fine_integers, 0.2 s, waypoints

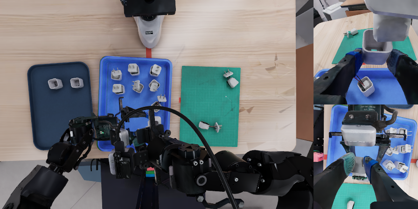R 206 30 243, 10 50 -86, 99 5 15, 15. L 231 -8 152, 5 -99 -14, -97 -1 -25, 31. Camera 298 -14 724, -3 -2 -100, -4 -100 2
20587,2986,24332,-18809,-20657,-6550,1499,23058,-782,15207,12138,-14877,13424,3103

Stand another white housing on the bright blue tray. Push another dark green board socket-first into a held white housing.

20903,2688,24224,-18904,-20747,-6536,0,23265,-768,15292,12028,-14939,13469,0
